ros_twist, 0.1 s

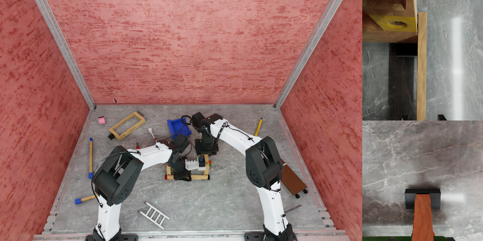R 360 -77 64, 0 0 -100, 2 -100 0, 43. L 260 0 33, -15 -48 -87, -98 0 17, 23. Camera -101 51 885, 63 -2 -77, -1 -100 1

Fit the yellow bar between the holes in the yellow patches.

right_twist: {linear: {x: 0.008, y: 0.000, z: 0.057}, angular: {x: 0.02, y: -0.02, z: 0.02}}
right_gripper: {position: 0.043}
left_twist: {linear: {x: 0.013, y: 0.017, z: 0.052}, angular: {x: -0.06, y: -0.06, z: 0.01}}
left_gripper: {position: 0.025}
